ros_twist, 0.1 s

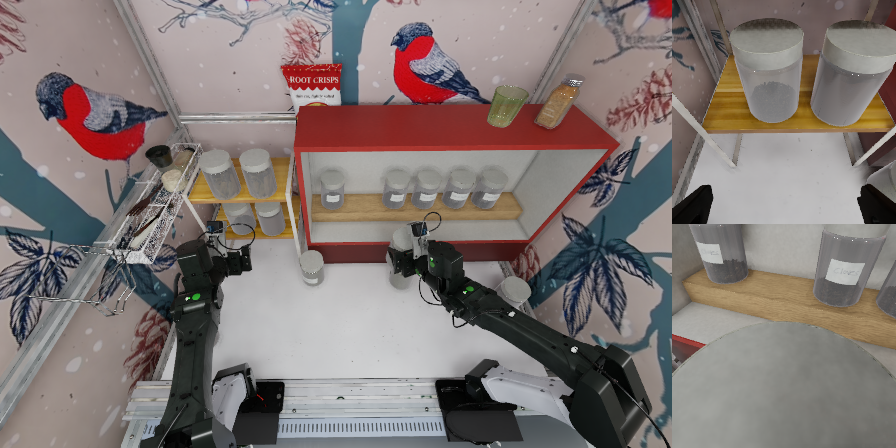R 339 -131 235, 88 33 -36, 35 -94 -1, 80. L 321 354 256, 90 0 -44, 0 -100 0, 92. Camera -123 66 883, 65 0 -76, -1 -100 0

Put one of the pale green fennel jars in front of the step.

right_twist: {linear: {x: 0.038, y: -0.127, z: 0.019}, angular: {x: 0.01, y: -0.01, z: -0.25}}
right_gripper: {position: 0.073}
left_twist: {linear: {x: 0.000, y: 0.000, z: 0.000}, angular: {x: 0.00, y: 0.00, z: 0.00}}
left_gripper: {position: 0.092}
